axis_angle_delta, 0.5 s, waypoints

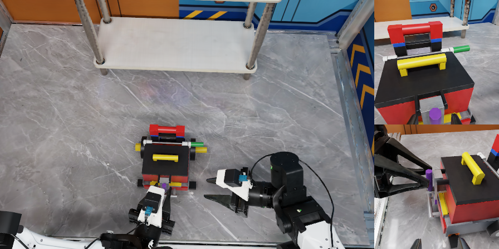R 158 -108 126, 17 92 -34, 98 -17 1, 35. L 154 5 121, 95 -25 -19, -26 -97 -2, 31. Camera -43 -40 890, 43 -1 -90, 2 -100 2

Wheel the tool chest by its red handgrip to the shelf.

right position: 6.6 3.6 8.2; rotation: -0.94 -0.34 -0.09 23.8; gripper: 4.0
left position: -2.7 1.9 2.0; rotation: -0.33 -0.09 -0.94 7.7; gripper: 3.2
